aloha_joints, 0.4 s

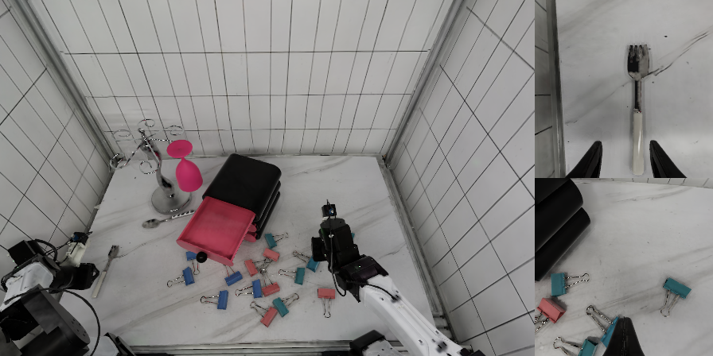R joints 22 59 37 -21 14 11, 300 -224 144, 75 6 -66, 9 -100 1, 0. L joints 45 80 44 -36 19 47, 236 469 61, 45 -1 -89, -8 -100 -3, 45. Camera -115 -57 901, 65 -1 -76, -1 -100 0
[0.793, 1.393, 0.774, -0.622, 0.327, 0.821, 0.49, 0.390, 1.023, 0.644, -0.363, 0.242, 0.191, 0.00]

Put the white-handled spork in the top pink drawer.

[0.795, 1.398, 0.757, -0.648, 0.336, 0.830, 0.49, 0.386, 1.024, 0.655, -0.371, 0.229, 0.187, 0.00]
